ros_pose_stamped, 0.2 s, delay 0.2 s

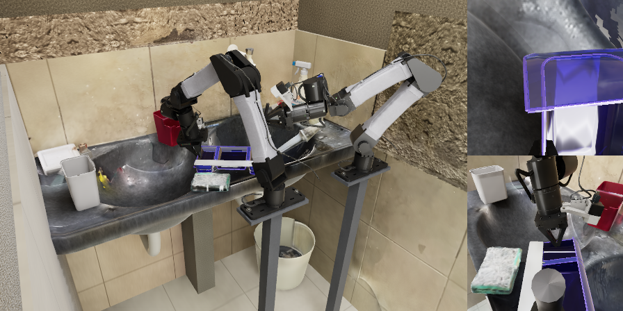R 195 91 189, 55 79 -25, 82 -57 1, 8. L 352 267 39, 7 -26 -96, -62 -77 16, 2. Camera -682 735 663, 75 -45 -49, -51 -86 0
right_pose: {position: {x: 0.1951, y: 0.0914, z: 0.1890}, orientation: {x: -0.701, y: -0.369, z: -0.542, w: 0.281}}
right_gripper: {position: 0.0081}
left_pose: {position: {x: 0.3516, y: 0.2665, z: 0.0391}, orientation: {x: 0.936, y: -0.324, z: 0.077, w: 0.110}}
left_gripper: {position: 0.0024}

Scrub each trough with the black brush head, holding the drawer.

right_pose: {position: {x: 0.1959, y: 0.0907, z: 0.1863}, orientation: {x: -0.703, y: -0.366, z: -0.543, w: 0.278}}
right_gripper: {position: 0.0000}
left_pose: {position: {x: 0.3514, y: 0.2667, z: 0.0392}, orientation: {x: 0.937, y: -0.324, z: 0.076, w: 0.110}}
left_gripper: {position: 0.0000}
